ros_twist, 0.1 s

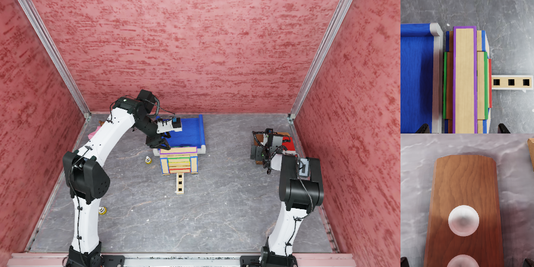R 480 -367 25, 69 -6 -72, -9 -100 0, 92. L 408 68 191, 4 -52 -85, -100 -6 -1, 56. Camera -126 -62 893, 64 0 -77, 0 -100 0

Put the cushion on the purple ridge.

right_twist: {linear: {x: 0.019, y: -0.001, z: -0.026}, angular: {x: 0.00, y: 0.00, z: 0.00}}
right_gripper: {position: 0.093}
left_twist: {linear: {x: 0.000, y: 0.000, z: 0.000}, angular: {x: 0.00, y: 0.00, z: 0.00}}
left_gripper: {position: 0.057}
